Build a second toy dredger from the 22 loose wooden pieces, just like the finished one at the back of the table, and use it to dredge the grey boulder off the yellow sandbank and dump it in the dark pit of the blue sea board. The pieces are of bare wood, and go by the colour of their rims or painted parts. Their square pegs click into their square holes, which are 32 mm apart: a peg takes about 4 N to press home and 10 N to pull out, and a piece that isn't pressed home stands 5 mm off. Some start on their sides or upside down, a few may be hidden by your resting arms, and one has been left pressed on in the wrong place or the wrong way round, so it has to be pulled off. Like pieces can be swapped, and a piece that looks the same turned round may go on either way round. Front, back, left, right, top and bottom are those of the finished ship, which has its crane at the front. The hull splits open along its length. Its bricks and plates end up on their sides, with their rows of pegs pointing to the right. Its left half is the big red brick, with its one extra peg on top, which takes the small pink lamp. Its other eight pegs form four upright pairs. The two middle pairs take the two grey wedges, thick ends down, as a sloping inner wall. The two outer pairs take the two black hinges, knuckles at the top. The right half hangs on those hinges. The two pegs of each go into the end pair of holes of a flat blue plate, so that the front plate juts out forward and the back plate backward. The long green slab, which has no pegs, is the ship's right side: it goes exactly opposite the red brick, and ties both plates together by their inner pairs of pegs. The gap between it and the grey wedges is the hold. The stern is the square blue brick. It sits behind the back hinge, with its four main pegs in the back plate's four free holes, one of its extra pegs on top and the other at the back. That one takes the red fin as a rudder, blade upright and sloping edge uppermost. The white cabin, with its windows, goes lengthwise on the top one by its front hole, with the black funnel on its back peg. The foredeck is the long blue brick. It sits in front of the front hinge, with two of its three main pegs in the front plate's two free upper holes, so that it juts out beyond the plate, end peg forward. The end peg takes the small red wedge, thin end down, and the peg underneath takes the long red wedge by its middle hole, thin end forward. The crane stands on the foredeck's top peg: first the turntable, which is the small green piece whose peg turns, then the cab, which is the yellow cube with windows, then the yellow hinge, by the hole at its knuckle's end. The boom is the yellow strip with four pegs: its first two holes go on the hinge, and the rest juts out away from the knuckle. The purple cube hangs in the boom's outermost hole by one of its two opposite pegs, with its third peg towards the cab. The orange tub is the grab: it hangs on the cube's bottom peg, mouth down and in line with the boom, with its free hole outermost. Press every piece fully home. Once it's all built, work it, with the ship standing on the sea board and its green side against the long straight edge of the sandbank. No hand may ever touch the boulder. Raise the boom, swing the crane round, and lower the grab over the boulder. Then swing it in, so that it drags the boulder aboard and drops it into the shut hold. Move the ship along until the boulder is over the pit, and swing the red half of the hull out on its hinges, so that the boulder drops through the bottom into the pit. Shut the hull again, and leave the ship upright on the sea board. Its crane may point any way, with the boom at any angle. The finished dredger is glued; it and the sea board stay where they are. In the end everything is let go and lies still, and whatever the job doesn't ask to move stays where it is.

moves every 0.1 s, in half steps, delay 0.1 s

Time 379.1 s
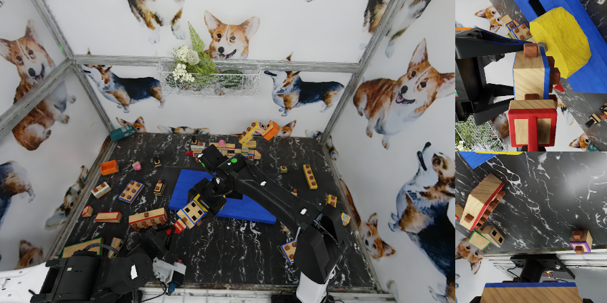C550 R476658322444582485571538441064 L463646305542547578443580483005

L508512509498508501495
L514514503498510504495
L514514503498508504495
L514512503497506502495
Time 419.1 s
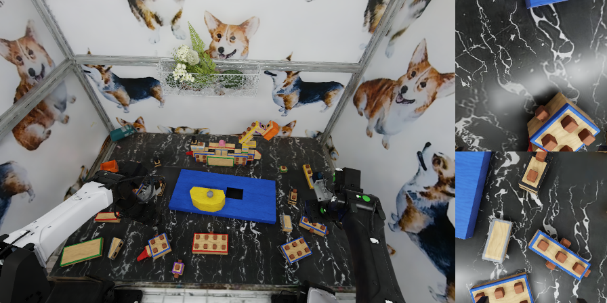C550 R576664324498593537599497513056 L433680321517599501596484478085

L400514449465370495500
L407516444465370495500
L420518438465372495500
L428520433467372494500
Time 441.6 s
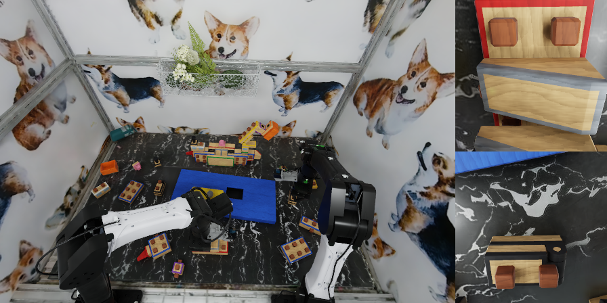C550 R578689357500600501529499596085 L481689308499600500497500400063

hold
hold
hold
hold
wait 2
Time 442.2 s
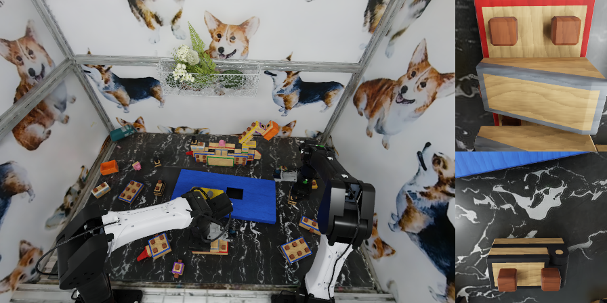C550 R578689357500600501528499596085 L481689308499600500497500400063

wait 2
R501518502 L502504499
R501536502 L505508497
R500538500 L506508498
R501542502 L506506498
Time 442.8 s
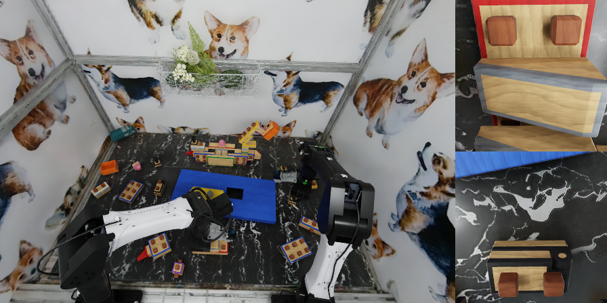C550 R578692356500600500528500596085 L481690308498600500497500400063

R500534507 L506504498
R501532509 L506502498
R500530507 L506502498
R501524504 L506500498
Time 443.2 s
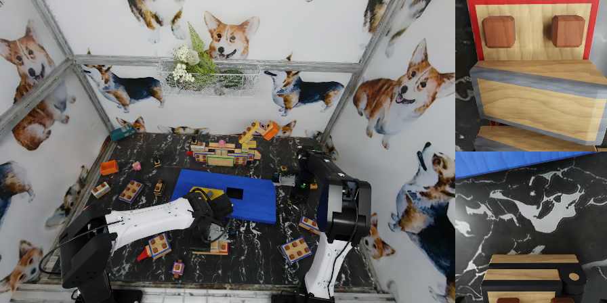C550 R578697356500600499528501596085 L481691308498600500497499400063

R501522504 L506500498
R501522504 L506500498
R501524504 L506500498
R499524503 L504500499
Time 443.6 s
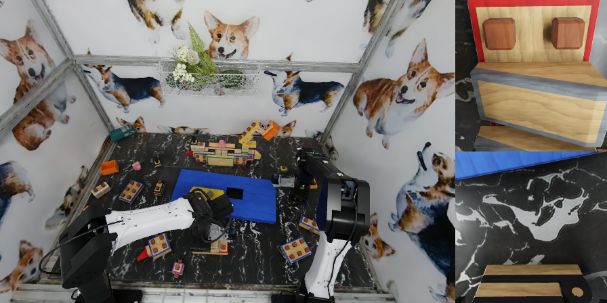C550 R578699356500600500528500596085 L481691308498600500497500400063

R499518503
R499512503
R499508503
R498508501
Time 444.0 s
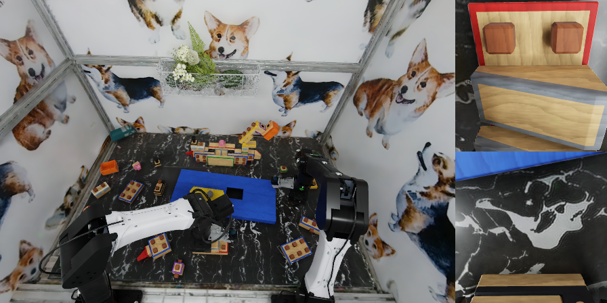C550 R578701357500600500528500596085 L482691308499600500497500400063

R500506500
hold
hold
hold
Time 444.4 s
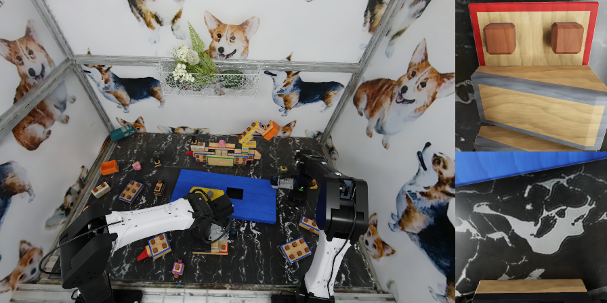C550 R577702357500600501528499596085 L482691308499600500497500400063

hold
hold
R502500499499500498460 L502502499
R502500499499500498460 L502502499499498498490
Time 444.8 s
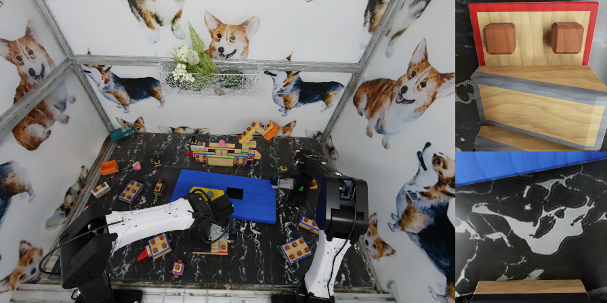C550 R577702357500600501528499596076 L482691308499600500497500400063

R502500499499500498460
R502500499499500498460
R502500499499500498460
R502500499499500498460
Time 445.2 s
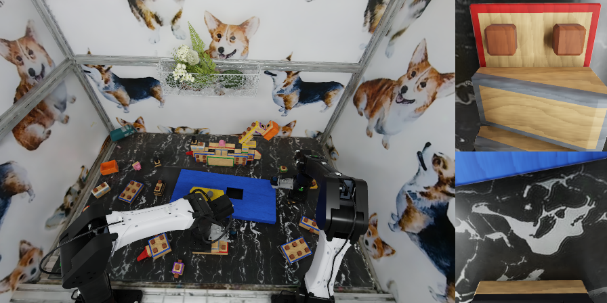C550 R577702357500600501528499596064 L482691308499600500497500400063

hold
L501500497
hold
hold
hold
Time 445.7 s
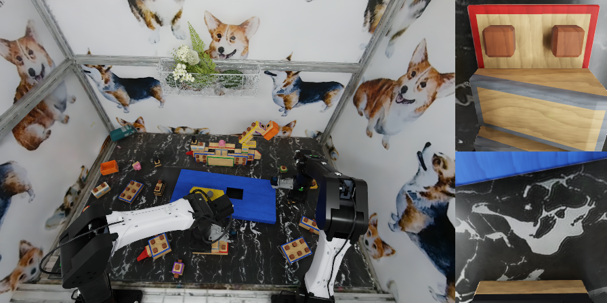C550 R577702357500600501528499596064 L482692308499600500498500400063

hold
L499508498498502504490
L496518498494502506490
L495520496496502508490
L495520496496502508490
L495520496
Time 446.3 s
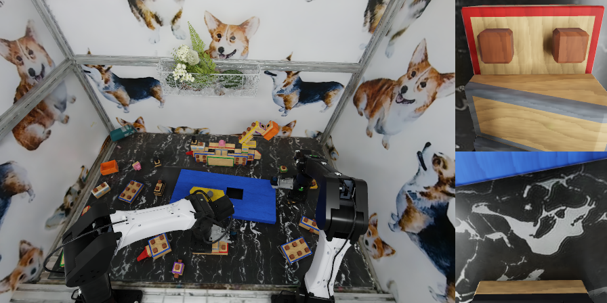C550 R577702357500600501528499596064 L482693308498600499498499400063

L492526496
L486536493496502508490
L479542487493502512490
L477544487492502513490
L473544485491502516490
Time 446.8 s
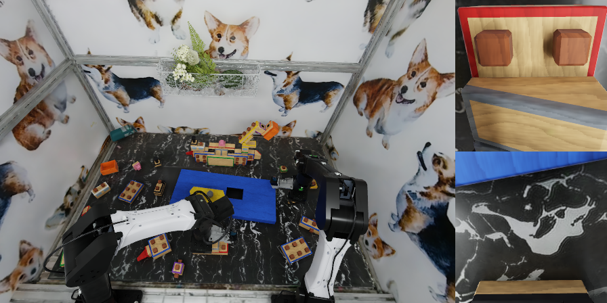C550 R577702357500600501528499596064 L482694308499600499498499400063

L470546484490502517490
L466550482489502519490
L462556480487502521490
L461558478488502522490
L461558478487502521490
L461558478487502521490
L462556480487502521490
L465554480487502521490
L464556479487502521490
L461558478487502521490
L461558478487502521490
L462556480487502521490
L464556479487502521490
L482526491495500511490
L500498500502500499490
R499468498 L498498501500500500523
R497438499 L498500501500500500523
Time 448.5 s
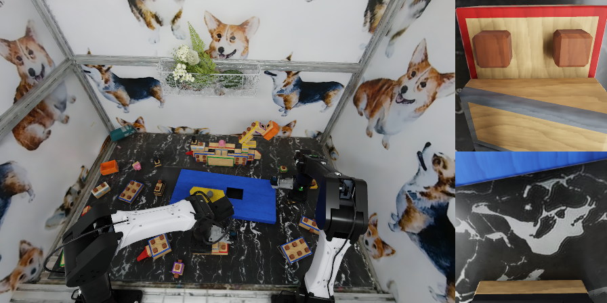C550 R578702357501600500528500596064 L482694308499600499498499400064

R463410499503496501490 L498466501500500500520
R432394500508494502490 L498434501
R392390486513492501490 L499394513502502496500
R373386480517492503490 L498366526506502491500
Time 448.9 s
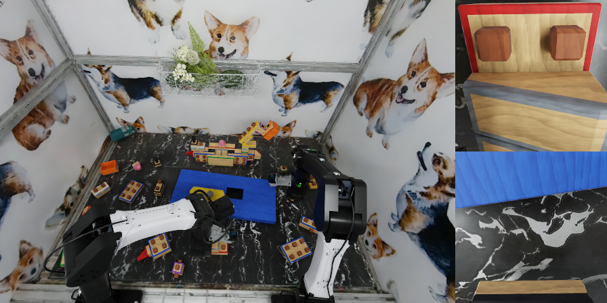C550 R572694355501600496525503597064 L482691308498600498498498400085

R364392466518492505490 L482350541510502486500
R364402456516494506490 L464346553513502484500
R363418440514496507490 L444348560516504484500
R363432426513496508490 L437348560520508484500
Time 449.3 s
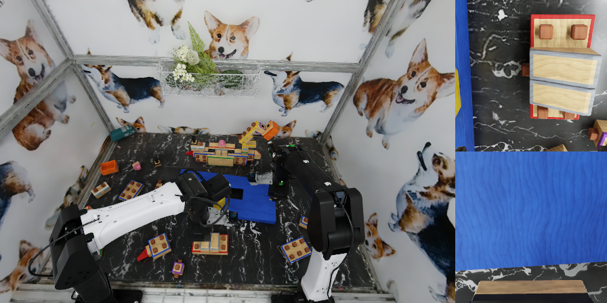C550 R550681350501600502516498599064 L482671315507600504499504400085

R367454411508496509490 L423348557524510486500
R372470403506496508490 L413348557529510485500
R380492397503496508490 L396372568529512493500
R386508396503496508490 L386394582529512500500
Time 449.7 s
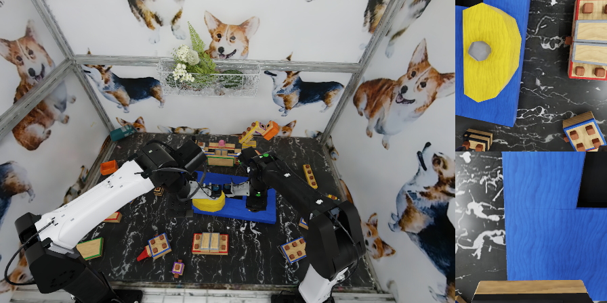C550 R527677335501600502507498600064 L471649327516597516501516401085

R398520395503498508490 L388458599518514509500
R405526402506498508490 L401512610510514518500
R419528415507500510490 L420572610496516522500
R429528423508502512490 L436606609490518521500
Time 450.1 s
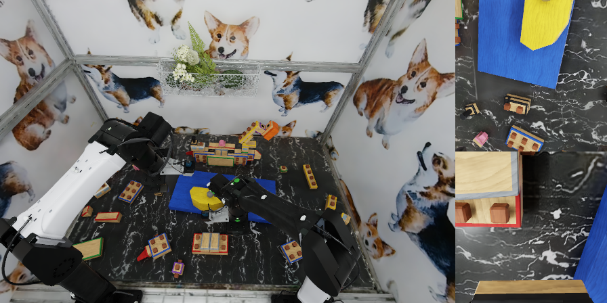C550 R512683315505600497498503600064 L453643343513596523501523403085

R447526456509506513490 L440618601490516517500
R460526484510506515490 L439622592488514515500
R470512506511508517490 L434626581486514512500
R476504511510506515490 L428632573485514510500
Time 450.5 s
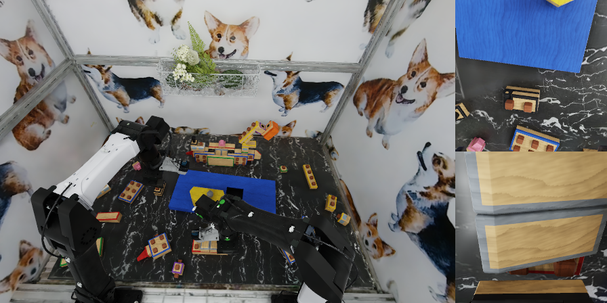C550 R506689306506600497497503600064 L442663357504599511496512401085

R479496512509504513490 L429624555487512509500
R483494511506502513490 L433612543489512505500
R486494507505502511490 L451580531493510504500
R486492507504502509490 L464558525497510502500
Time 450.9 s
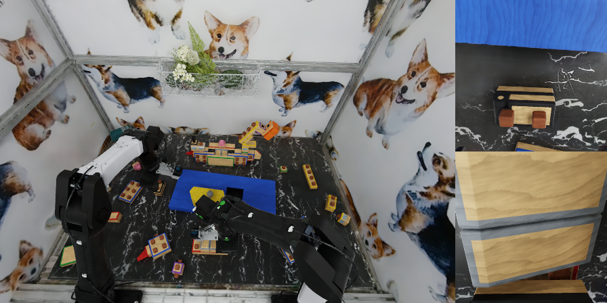C550 R505690307504600499498501600064 L431684364500600501494501400085

R488492503504502509490 L478532517498508501500
R491492504503502508490 L487516509500506500500
R494492502502500506490 L491508504
R496490501 L494506502
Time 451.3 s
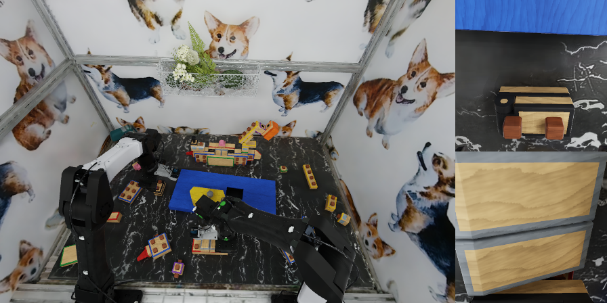C550 R504691307502600501499499600064 L428689367500600500491500400085

R496494498 L493504500
R499496498 L493504500
L494504499
L497504499
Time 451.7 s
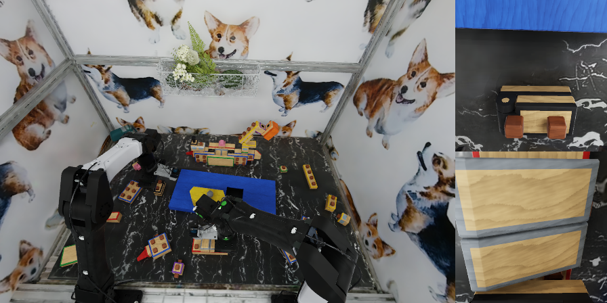C550 R504690307500600501499499600064 L428689367500600501490501400085

hold
hold
hold
hold
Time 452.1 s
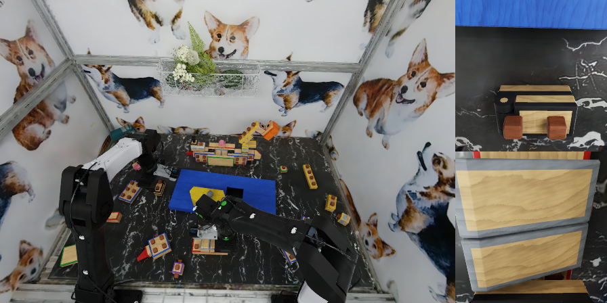C550 R504690307500600501499499600064 L427689367500600500490500401085

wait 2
R497504499 L499518498
R496506501 L499534498
R496506501 L499536498
R497508502 L499536503
R497510502 L501532509
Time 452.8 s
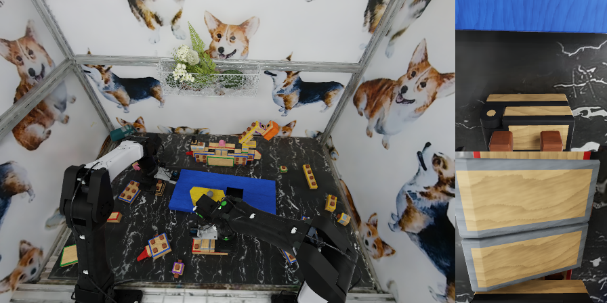C550 R504690307500600501499499600064 L427694366500600498490498401085

R497510502 L501530509
R498512501 L500528507
R498512501 L500522507
R500512500 L500518507
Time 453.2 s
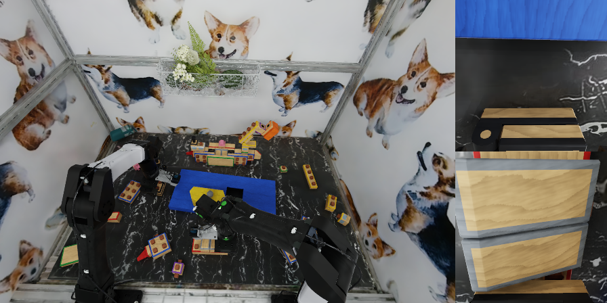C550 R504690307500600501499499600064 L427698366500600499490499401085

R500512500 L500518507
R500512500 L501520504
R500512500 L499522503
R502510499 L499516503
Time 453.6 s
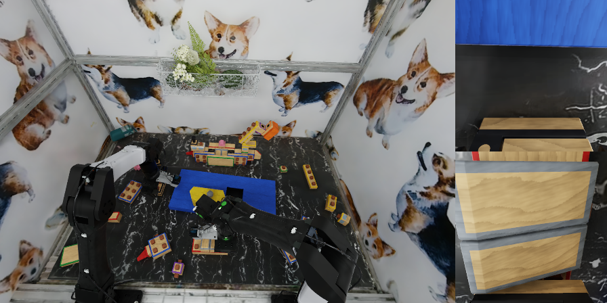C550 R504690307499600501499499600064 L427701366500600499490499401085

R502510499 L499510503
R502508499 L499506503
R500504500
hold
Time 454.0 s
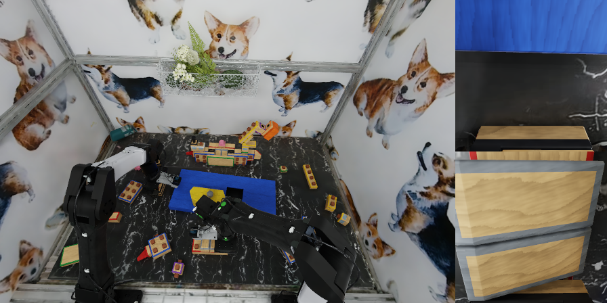C550 R504691307500600501499499600064 L427702367500600500490500401085

hold
hold
hold
hold
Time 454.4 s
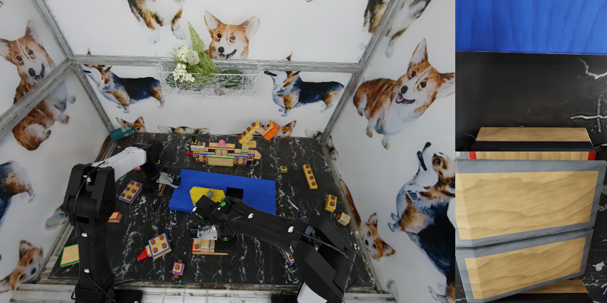C550 R504691307500600500499500600064 L427702367500600500490500401085

hold
hold
R496500501 L502498499498500501460
R494500502 L500498500498500501460
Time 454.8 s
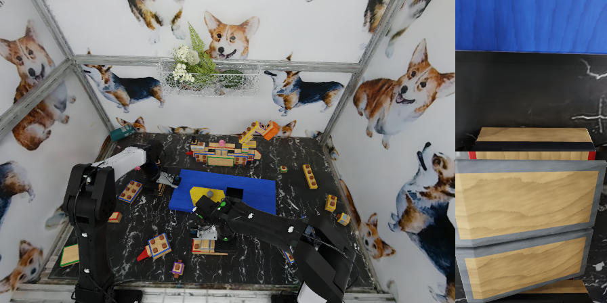C550 R504691307500600500499500600064 L427702367500600500490500401075

R496500501 L500498500498500501460
R496500501 L500498500498500501460
R496498501 L500498500498500501460
R496498501 L500498500498500501460
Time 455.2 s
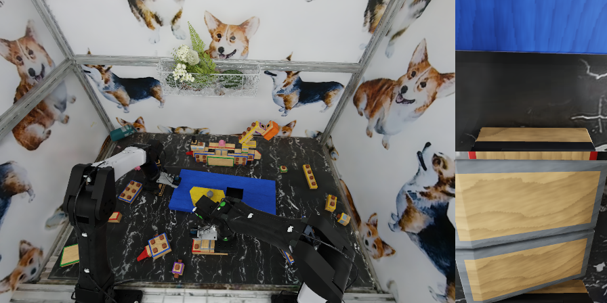C550 R504692307501600500499500600064 L427702367500600500490500401063

R496498501
hold
hold
hold
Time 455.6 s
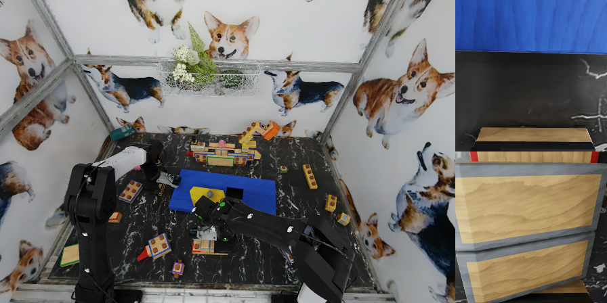C550 R503692307500600500499500600064 L427702367500600499490499401063

hold
hold
hold
hold
hold
R500500500501500502490
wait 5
R503508498499500498490
R505518497497500495490
R505520497497500495490
R507524496496500493490
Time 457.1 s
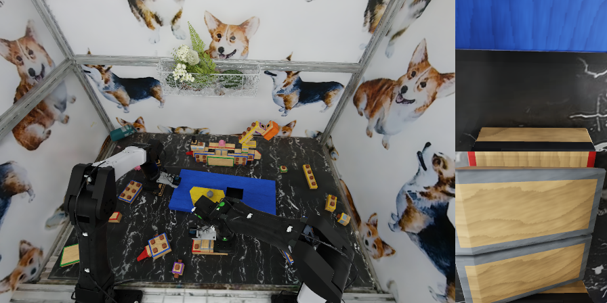C550 R503692307500600501499499600064 L427702367500600499490499401063

R510528493497500495490
R513534491
R518536488496500493490
R523538484493500490490
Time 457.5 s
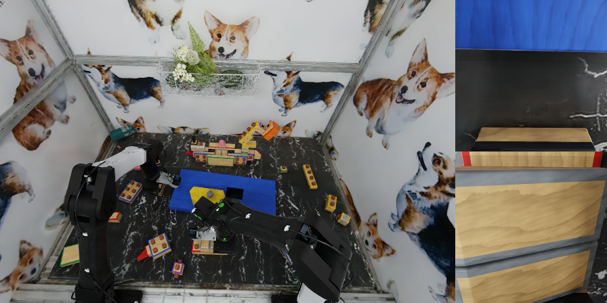C550 R503693307500600501499499600064 L427702367500600499490499401063

R527540482491500487490
R530542480490500485490
R532542479489500483490
R536548475488500482490
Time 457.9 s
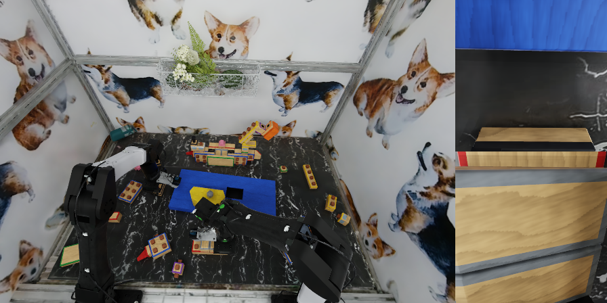C550 R503694307500600501499499600064 L427702367500600499490499401063

R539552471487500480490
R540552470487500480490
R540552470485500478490
R540552470485500478490
R540552470485500478490
R540552473487500480490
R540552473487500480490
R539552471487500480490
R540552470485500478490
R540552470485500478490
R520526487493500490490
R498498501500500500490
R498498501500500500523 L502466499
R500500500500500500523 L505432497
R502468499500500500520 L529398483504500499490
R502434499 L551376461506498498490
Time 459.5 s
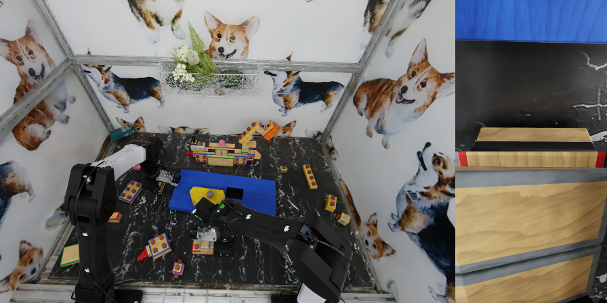C550 R503694308500600501499499600085 L427699368500600500490500400063

R512396511501502502500 L575364432508496497490
R525370519501504502500 L592358419509496496490
R571386544502510499500 L596366399510492493490
R614414565499514496500 L591378385509490492490
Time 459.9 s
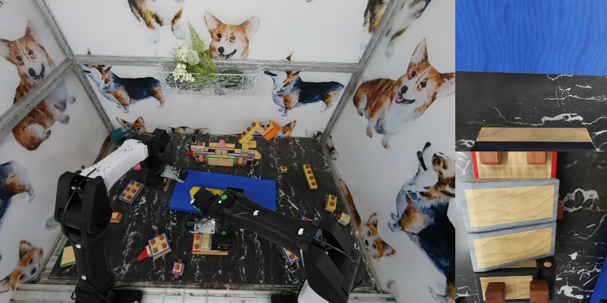C550 R502680311495600505501495600085 L440680361501600506488506401063

R650458572496516493500 L589408367503486491490
R659484571494514492500 L588438351497484492490
R658500560496510493460 L585494346489482495490
R659512547494506494460 L582536350487482499490
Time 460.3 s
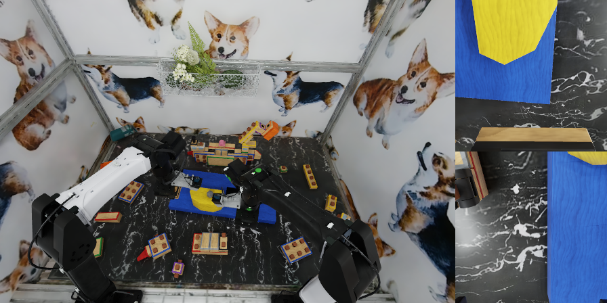C550 R524672326497600506517494598076 L457665341505599510488511401063

R664518529495506496467 L568572365485480503490
R663518520496506498487 L561588384489480502490
R662520504497506499493 L549588404494478502490
R661520495497506499500 L541582417497480499490
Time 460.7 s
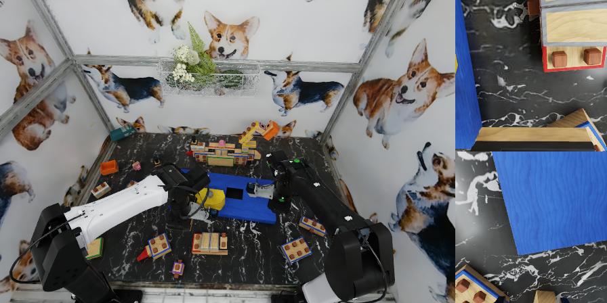C550 R552675333501600503530496595034 L468677317499600500490500400063

R657522476496506501500 L532564452502482496490
R654522464497506502500 L525554476503486493490
R635520450497504502500 L519532497504488492490
R616518446499502503500 L510522500501492494490
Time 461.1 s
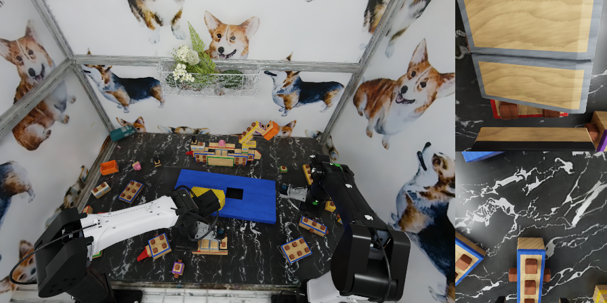C550 R580679329502600501542498591034 L472687308498600499495499400063

R580512454499496503500 L504512499501494497490
R555508463501494504500 L498510497
R523504477501492504500 L496512493
R504504485501492504500 L496512493
